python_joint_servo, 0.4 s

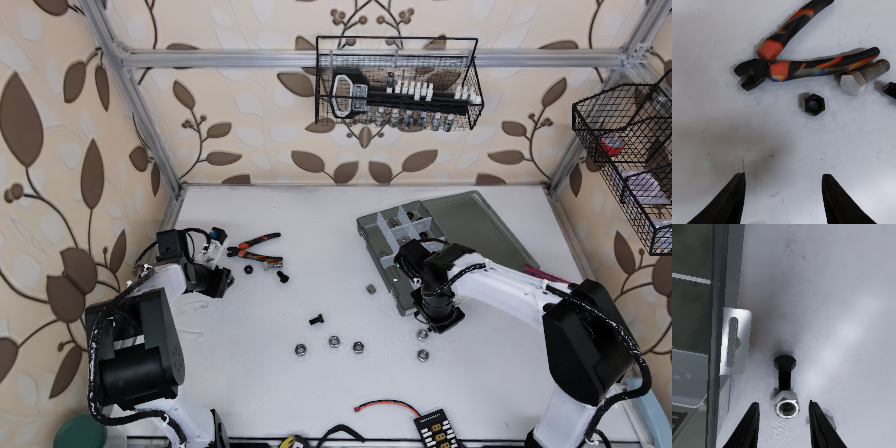R joints 36 104 72 -59 10 96, 276 -142 55, 9 -15 -99, -86 -50 0, 34. L joints 16 97 55 -21 19 32, 384 361 55, 52 -19 -83, -35 -94 0, 54. Camera -121 64 881, 63 2 -78, 1 -100 -1
right.servo_j([0.621, 1.815, 1.259, -1.033, 0.181, 1.668])
right.gripper.move(0.034)
left.servo_j([0.276, 1.687, 0.962, -0.363, 0.324, 0.559])
left.gripper.move(0.054)

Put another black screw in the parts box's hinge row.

right.servo_j([0.610, 1.837, 1.216, -0.969, 0.181, 1.665])
right.gripper.move(0.028)
